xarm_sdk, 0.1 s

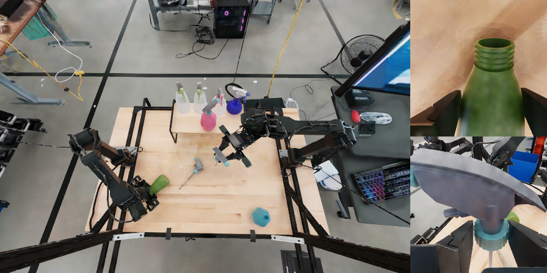R -68 -40 337, -47 79 -39, 86 50 -3, 28. L -164 291 34, 21 -22 -95, 73 68 0, 49. Camera -253 8 928, 42 1 -91, 1 -100 0
right.set_servo_cartesian([-68.3, -39.5, 336.9, -176.1, -67.3, 116.5])
right.set_gripper_position(295)
left.set_servo_cartesian([-164.0, 290.7, 33.5, 179.8, 17.5, 133.0])
left.set_gripper_position(517)

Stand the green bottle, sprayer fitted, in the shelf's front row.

right.set_gripper_position(0)
left.set_servo_cartesian([-164.7, 290.2, 62.6, 179.5, 17.5, 132.9])
left.set_gripper_position(48)
